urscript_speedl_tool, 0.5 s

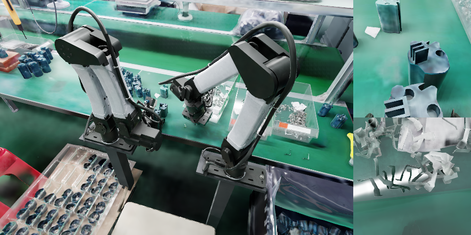R 93 601 583, 22 90 37, 83 2 -56, 1. L -87 599 595, 37 38 85, 92 0 -40, 64. Camera 616, 0 71 71, 100 0 0

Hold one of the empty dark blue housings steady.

speedl(in_tool([0.009, -0.001, -0.090, 0.22, 0.11, -0.10]), a=5) # right
rq_move(255) # right
speedl(in_tool([0.000, 0.000, 0.000, 0.00, 0.00, 0.00]), a=5) # left
rq_move(255) # left
